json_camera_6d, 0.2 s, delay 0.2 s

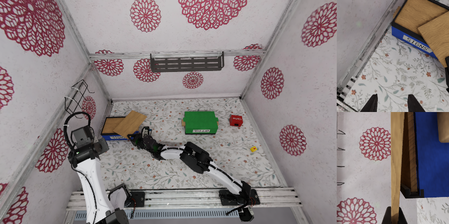R -253 157 904, -87 -33 36, 6 66 75, 6. L -357 181 719, -27 15 95, 86 -41 31, 39. Camera 888, -3 -63 -77
{"right": {"position": [-0.253, 0.157, 0.904], "rotation": [0.490, -0.677, 0.550, 0.062, 0.656, 0.752], "gripper": 0.006}, "left": {"position": [-0.357, 0.181, 0.719], "rotation": [-0.435, -0.900, 0.013, 0.858, -0.410, 0.308], "gripper": 0.039}}

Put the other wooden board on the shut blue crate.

{"right": {"position": [-0.256, 0.162, 0.906], "rotation": [0.479, -0.680, 0.555, 0.023, 0.642, 0.766], "gripper": 0.000}, "left": {"position": [-0.357, 0.181, 0.719], "rotation": [-0.435, -0.900, 0.013, 0.858, -0.410, 0.308], "gripper": 0.038}}
